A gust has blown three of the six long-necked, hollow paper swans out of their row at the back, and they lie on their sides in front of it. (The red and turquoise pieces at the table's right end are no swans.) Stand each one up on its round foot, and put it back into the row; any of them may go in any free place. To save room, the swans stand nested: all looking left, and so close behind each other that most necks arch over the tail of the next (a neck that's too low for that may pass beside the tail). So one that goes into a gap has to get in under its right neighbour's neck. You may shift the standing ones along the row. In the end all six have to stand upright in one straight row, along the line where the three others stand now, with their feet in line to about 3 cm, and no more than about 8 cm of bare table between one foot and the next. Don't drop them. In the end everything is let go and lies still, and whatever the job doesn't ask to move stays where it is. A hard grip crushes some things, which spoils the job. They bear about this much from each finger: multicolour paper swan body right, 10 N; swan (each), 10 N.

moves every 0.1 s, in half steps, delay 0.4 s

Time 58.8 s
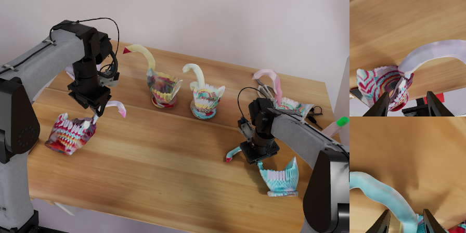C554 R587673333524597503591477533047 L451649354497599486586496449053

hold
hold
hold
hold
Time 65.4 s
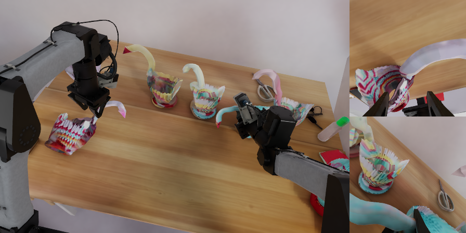C554 R570648368484539591582454535021 L450650354496599485586495450053

R500484550500518504500
R500484546502516504500
R499490538502514504500
R498494532500512504500
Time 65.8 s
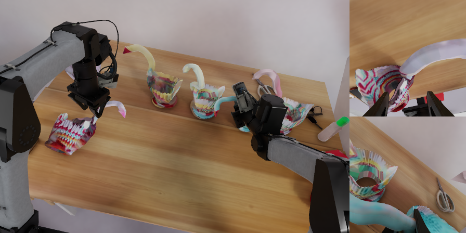C554 R571649377491541591586457528021 L450650354496599485586495450053

R498494531500510504500
R497492525500510504500
R497492521501512506500
R495494521501516508500
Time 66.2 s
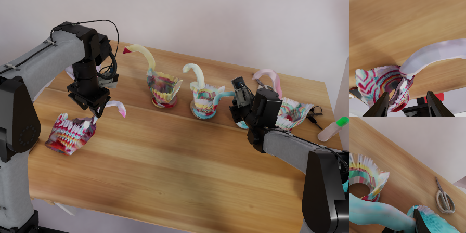C554 R572650382495542591588458524021 L450650354496599485586495450053

R495494523499520510500
R495496521499522512500
R496496519499520512500
R494500517499518510500
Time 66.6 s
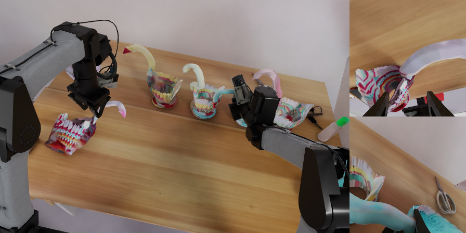C554 R572650384498542591589459521021 L450650354496599485586495450053

R492502515499514508500
R492502513499512506500
R493502509499508504500
R493500509498506502500
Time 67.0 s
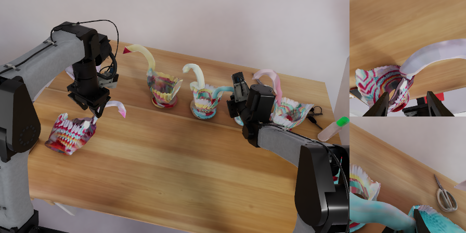C554 R572650386502542591592463515021 L450650354496599485586495450053

R493502509498506502500
R493502509498506502500
R495500507
R496500502
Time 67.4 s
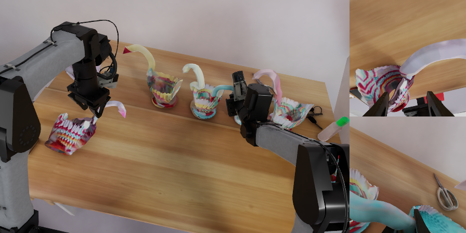C554 R571650387504542591593465511021 L450650354496599485586495450053

hold
hold
hold
hold
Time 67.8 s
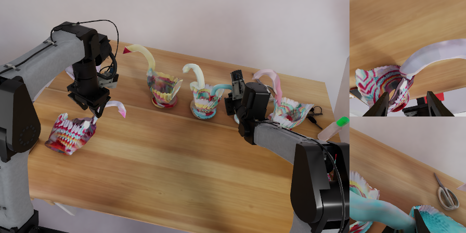C554 R571650388506542590593466510021 L450650354496599485586495450053

R500500500500498500519 L502500500500500500493
R500498500500498500519 L500500500500500500493
R498498500500498500510
R498496502
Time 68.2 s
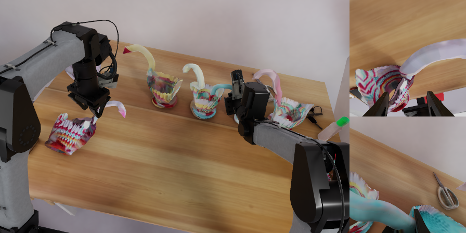C554 R571650388507542590594466509021 L450650354496599485586495450053

R498494502
R500494502
R500496500
hold
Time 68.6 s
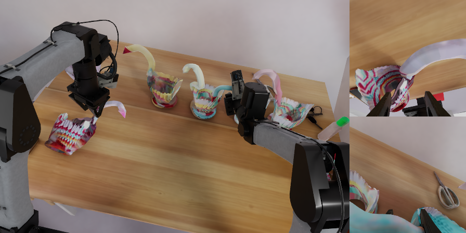C554 R571651388507543590594466509039 L450650354496599485586495450048

R502492486
R503486473
R509476446498502502500
R514462422
R512452436500502504500
R520442437501506508500
R527452428495508511500
R532454413492510513500
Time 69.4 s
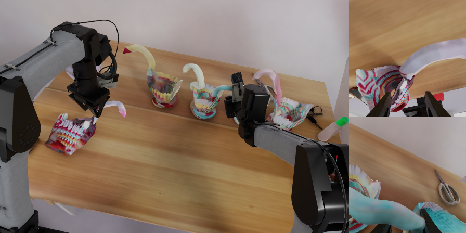C554 R571652386507545589594466510039 L450650354496599485586495450048

R529458438497508510500
R535454439498510512500 L500502500498502498500
R538466429490510515500 L500506500498504496500
R544462416488512518500 L500510502495506495500
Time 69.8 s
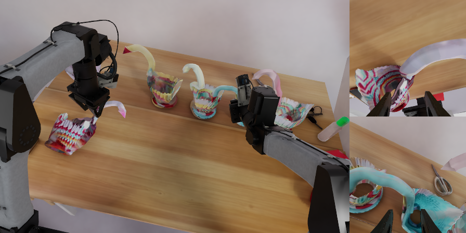C554 R572645374507549587594469510039 L450650354496599485586495450048

R535458437496510515500 L500510502495504495500
R533458438498510514500 L504518501493508491500
R534466429492512515500 L506524503490510485500
R539460421488514518500 L508530503488514481500
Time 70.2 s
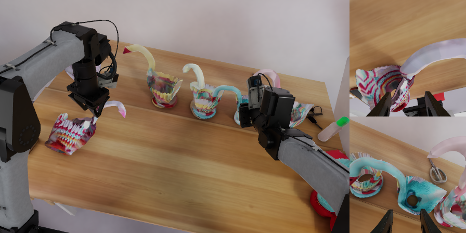C554 R576639365508555583596474508039 L450650354496599485586495449048

R531460442496512515500 L510524503490512483500
R530448448500510514500 L514524502490512483500
R531444442498510514500 L516522502492512481500
R536432433498512516500 L515526504489514479500
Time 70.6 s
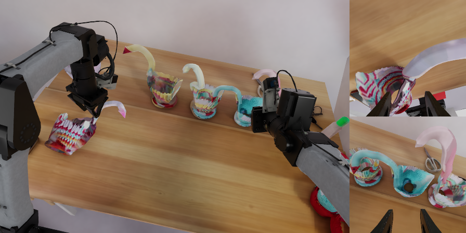C554 R581634354509562578598481504039 L449652354498598482584491446048

R535420439504512516500 L515526504489514479500
R532426446504512514500 L517526506491512479500
R526440452503510512500 L519518506496512480500
R516456470505506509500 L517508508498508484500
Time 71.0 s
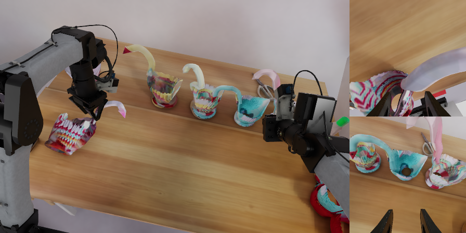C554 R586631344509570571599488500039 L449656354503597476580483442048

R515462474505504507500 L517508506498506486500
R513464472503504508500 L515510508499504488500
R514462470505506505500 L515510508499504488500
R513460474507504505500 L515510506499502490500
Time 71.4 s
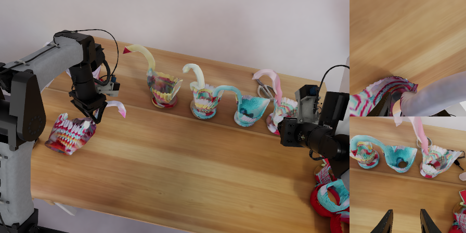C554 R590624335508573568600494495039 L449659354508595471575475439048

R511462478507504505500 L513508508499502490500
R512468480506504503500 L513506506499502492500
R510470481506504503500 L511506507499502492500
R511470478504504503500 L511504509501500492500
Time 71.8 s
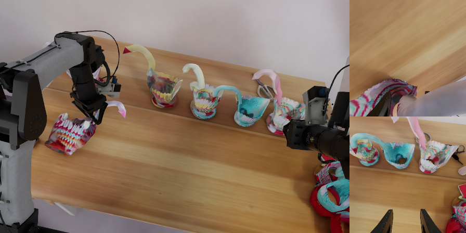C554 R592622332507575566600497493039 L450660354510595469573472438048

R512468480506504503500 L511502509501500494500
R508470485508504501500 L511502509501500494500
R504474487508502501500 L509502509
R505478489506502501500 L507500507
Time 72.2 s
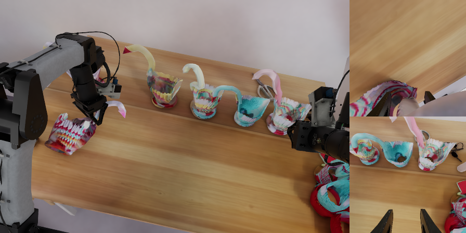C554 R593620329506576564600499492039 L450661353510594468572471437048

R505480491506502501500 L504498503
R505480491506502499500
R505482491506502499500
R503482494506502499500
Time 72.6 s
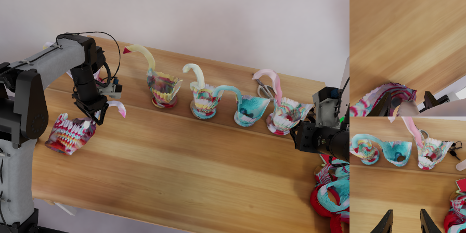C554 R594618328506576564600500491039 L451662354512594468572469437048

R503488496
R502496498
hold
hold
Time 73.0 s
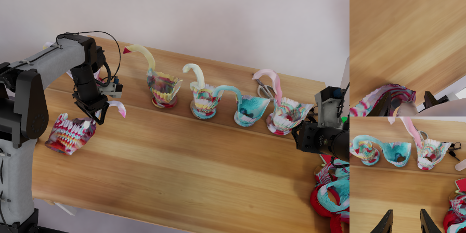C554 R594617327506576565600500491039 L452662354513594468571469437048

hold
L500500500500500500472
L500498500500500500472
L500500500500500500487
hold
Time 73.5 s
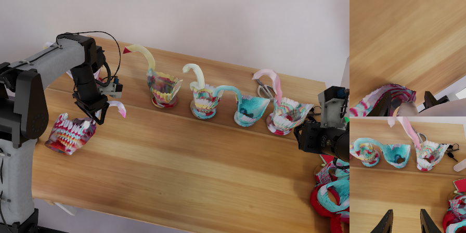C554 R594616327507574566600500490039 L452662354513594468571469437048

hold
hold
hold
hold
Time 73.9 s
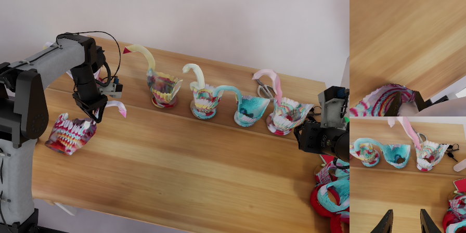C554 R594616327507574567600500490039 L452662354513594468571469437020

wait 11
L500498500500500500506
L500500500500500500506
hold
hold
hold
hold
hold
hold
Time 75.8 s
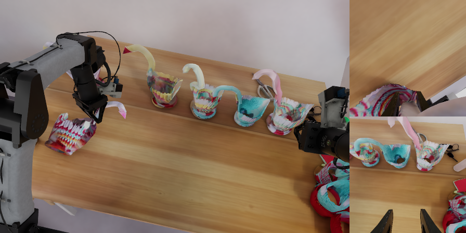C554 R594616327507574567600500490039 L452662354513594469571469437025

hold
hold
hold
L500500500500500500493
L500500500500500500493
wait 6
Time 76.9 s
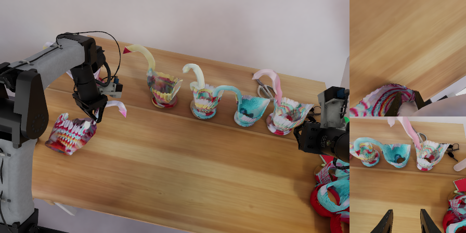C554 R594616327507575566600500490039 L452662354513594469571469437020

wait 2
L500494500504500500500
L502490498508500497500
L506484497516500496500
L509474489519502494500
L521458491527506491500
L534450498531510490500
L553448506537514487500
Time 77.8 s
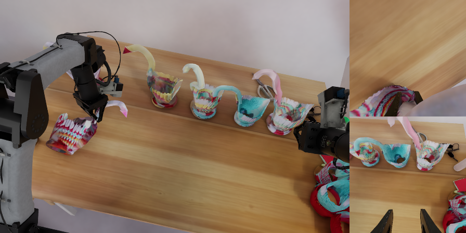C554 R594616327507575566600500490039 L452663356514595471571470436020

L571450507538518485500
L581454504538518483500
L583456500536518481500
L577458490534518482500
